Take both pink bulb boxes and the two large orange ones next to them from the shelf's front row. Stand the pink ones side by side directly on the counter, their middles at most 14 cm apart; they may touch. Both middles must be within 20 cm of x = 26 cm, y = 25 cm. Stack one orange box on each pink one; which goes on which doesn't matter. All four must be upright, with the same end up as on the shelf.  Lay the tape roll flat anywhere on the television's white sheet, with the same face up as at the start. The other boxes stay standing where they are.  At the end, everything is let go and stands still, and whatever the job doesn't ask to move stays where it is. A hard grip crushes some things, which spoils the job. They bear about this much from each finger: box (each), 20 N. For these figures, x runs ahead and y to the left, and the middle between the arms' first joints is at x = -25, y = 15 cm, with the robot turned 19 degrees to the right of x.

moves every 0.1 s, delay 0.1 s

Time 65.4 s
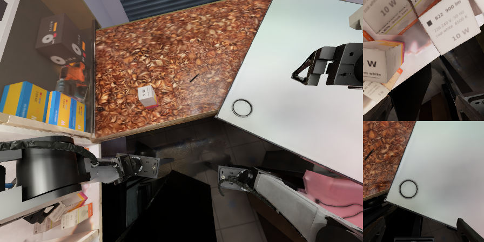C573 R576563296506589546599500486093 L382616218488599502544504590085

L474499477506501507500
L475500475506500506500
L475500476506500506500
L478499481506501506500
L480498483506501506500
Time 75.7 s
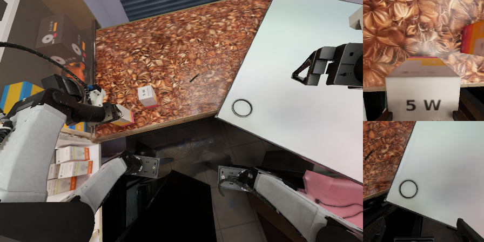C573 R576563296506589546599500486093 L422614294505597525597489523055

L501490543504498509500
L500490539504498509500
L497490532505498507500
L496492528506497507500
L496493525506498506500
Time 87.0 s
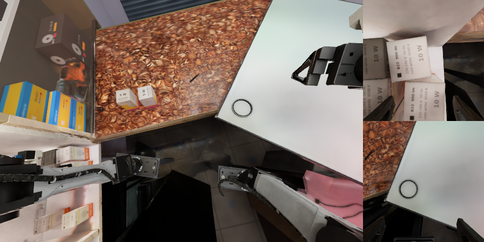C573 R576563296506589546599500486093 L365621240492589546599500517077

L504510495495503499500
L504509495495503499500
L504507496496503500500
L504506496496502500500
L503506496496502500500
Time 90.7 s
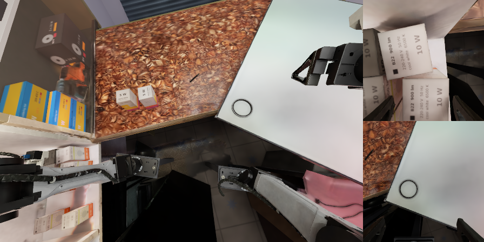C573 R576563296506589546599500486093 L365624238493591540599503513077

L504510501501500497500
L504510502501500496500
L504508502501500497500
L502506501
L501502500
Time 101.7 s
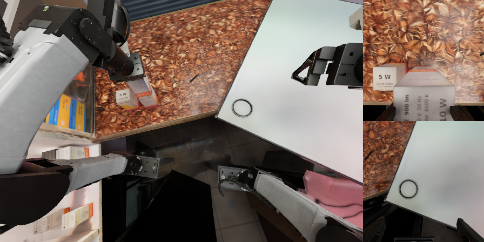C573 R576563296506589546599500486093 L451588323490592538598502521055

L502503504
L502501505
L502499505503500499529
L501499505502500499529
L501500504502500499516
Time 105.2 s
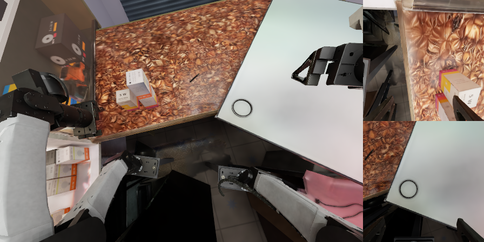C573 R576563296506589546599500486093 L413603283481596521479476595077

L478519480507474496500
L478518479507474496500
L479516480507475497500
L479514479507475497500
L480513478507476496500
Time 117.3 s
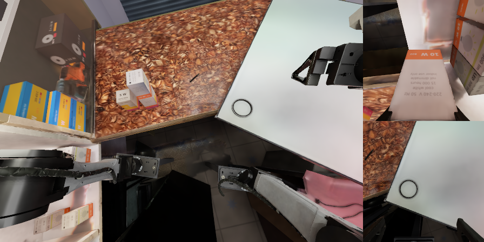C573 R576563296506589546599500486093 L373618249489597522401492488055

L543490508495519504500
L543492513495520505500
L540496513495518505500
L538495518496518506500
L535496522497519506500
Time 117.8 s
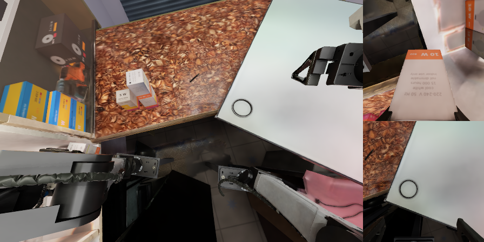C573 R576563296506589546599500486093 L388613254486597520402483511055

L529498520497516505500
L527498522498515505500
L525498526499515505500
L521498524499513504500
L520497525500512504500
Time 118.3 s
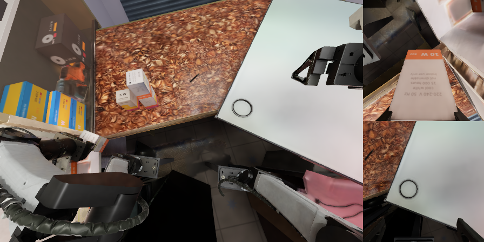C573 R576563296506589546599500486093 L399610265484596523411476538055

L520497526499511504500
L520496527500511505500
L520490527500510504500
L519484526501509504500
L518479528501510504500
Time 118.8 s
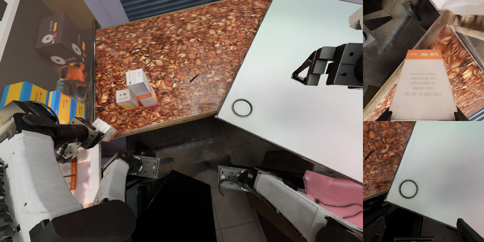C573 R576563296506589546599500486093 L409609276487596525422475557055

L519467530501513502500
L522457530501516500500
L522452532502518499500
L523455530502520498500
L524470531501521496500
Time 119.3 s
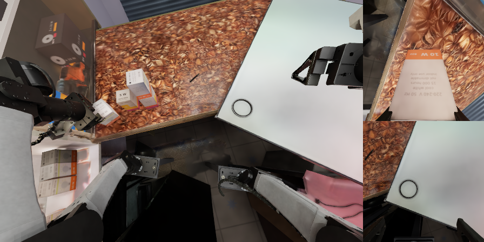C573 R576563296506589546599500486093 L416593291493595530438472574055

L523482533501523495500
L518493525501518495500
L514494527499518494500
L511492530497519493500
L509492526498516494500
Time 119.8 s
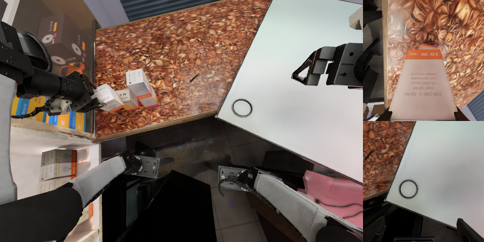C573 R576563296506589546599500486093 L422587302506596527455478587055

L508494523496516493500
L508494516493515493500
L507493513494512494500
L506496511493512494500
L508498505492511494500
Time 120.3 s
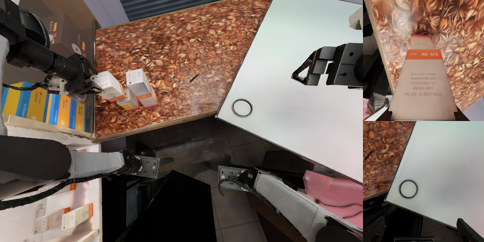C573 R576563296506589546599500486093 L421585313517597518469487594055

L507497504493509495500
L507501503494508495500
L508503500494507495500
L507502501494506496500
L507504500495505496500
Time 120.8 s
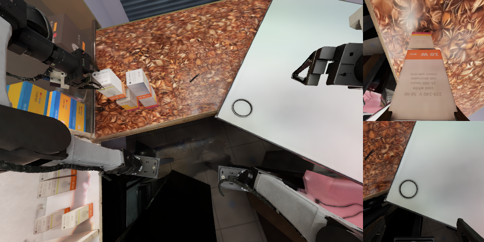C573 R576563296506589546599500486093 L421586317522597510477496597055

L508506496495504497500
L509506492495504497500
L509504491496503497500
L509504491495502497500
L509504492495502497500
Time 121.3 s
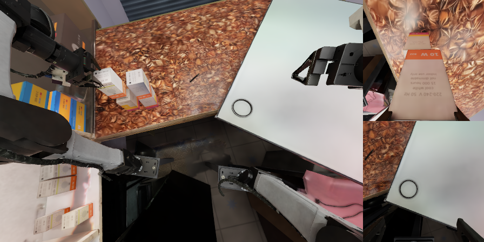C573 R576563296506589546599500486093 L421587319523597508480496598055

L509504492495501497500
L509504492495501497500
L509503491496501497500
L508503491496501497500
L506502491496501498500
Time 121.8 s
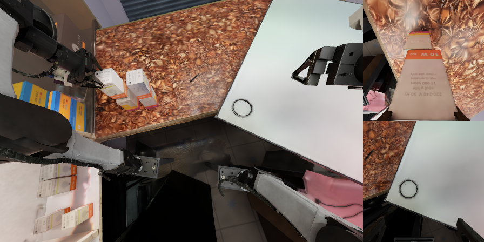C573 R576563296506589546599500486093 L422588319524597507481498598055

L504499493
L503499493
L502499493
L502499493
L502499493
L502499493
L502499493
L502499493
L502499493
L502499493
L502499493
L502499493
L502499493
L502499493
L502499493
L502499493
L502499493
L502502492
L503505490
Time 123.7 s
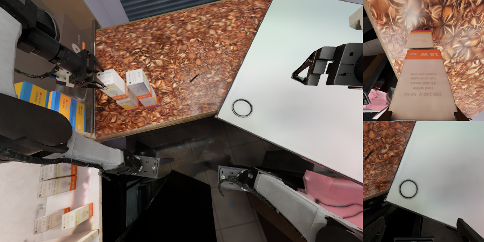C573 R576563296506589546599500486093 L422589318525597506482499598055

L503507490
L501505494
L500503499
L499502502
L498501503503499501529
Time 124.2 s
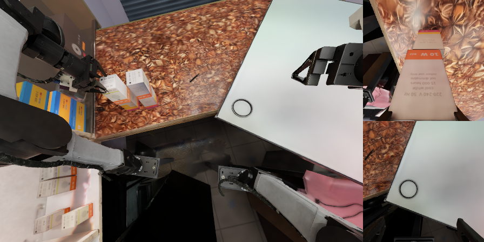C573 R576563296506589546599500486093 L424591315527596502482503598055

L497501505503499501529
L497500506503499501516
L497500507503499501500
L497500507503499501500
L497500507503500501500
L497491507506500502500
L497482508509500502500
L498470504513500503500
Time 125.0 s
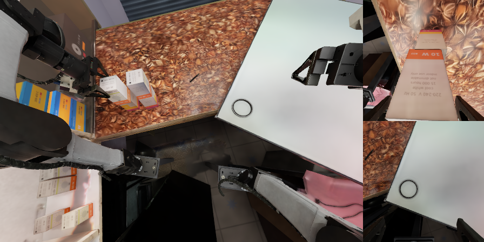C573 R576563296506589546599500486093 L424591314527596502482503598083

L500460499516500504500
L502461488516500503500
L503466481514500503500
L503476479511500502500
L504485480507501501500
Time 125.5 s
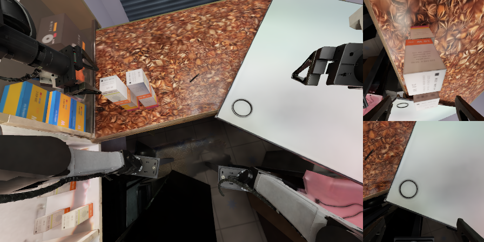C573 R576563296506589546599500486093 L424578312522596520481484597083

L503492486505501500500
L501494491504501500500
L500498496
hold
hold
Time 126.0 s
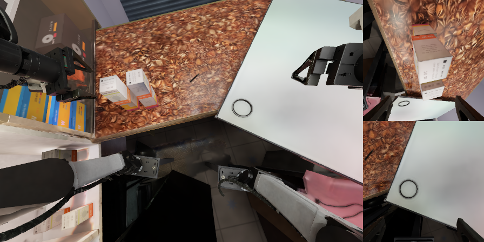C573 R576563296506589546599500486093 L426572305520594528482476595083

L499502501
L499502502
L499501502
L499501502
L499501502
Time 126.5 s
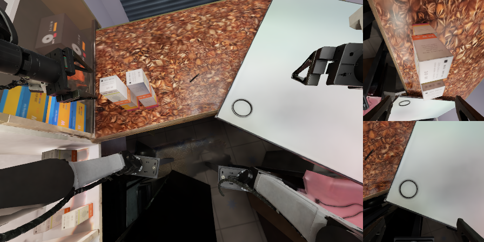C573 R576563296506589546599500486093 L426573305521594527482476595083

L499501502
L499501502
L499500502
L499500502
L499500502
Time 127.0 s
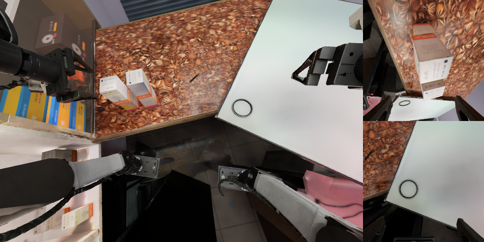C573 R576563296506589546599500486093 L426573305521594527482476595083

L499500502
L499500502
L499500502
L499500502
hold
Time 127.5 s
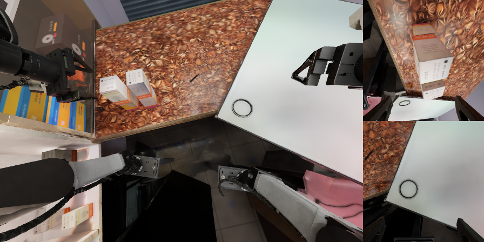C573 R576563296506589546599500486093 L426573305521594527482476596083

hold
hold
hold
hold
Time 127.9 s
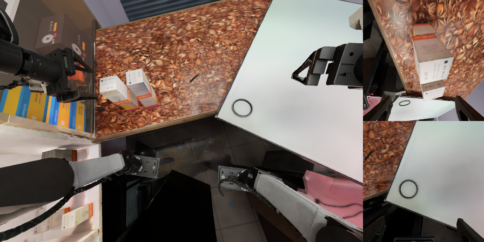C573 R576563296506589546599500486093 L426573305521594527482476596083

hold
hold
hold
hold
hold
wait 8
done
